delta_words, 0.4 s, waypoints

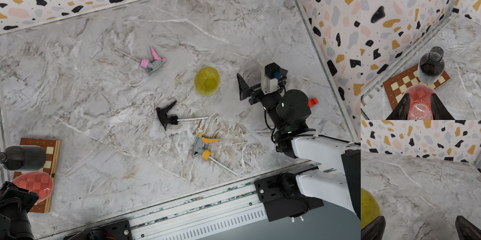R 221 668 272, -34 27 90, 93 -6 37, 92. L -413 559 -66, -64 61 47, 58 -2 82, 27. Camera 764, 0 98 18, 100 0 0

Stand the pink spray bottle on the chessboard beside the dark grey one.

R right 0 L left 45 down 17 near 25 tipnear 1 ccw 6 close 8
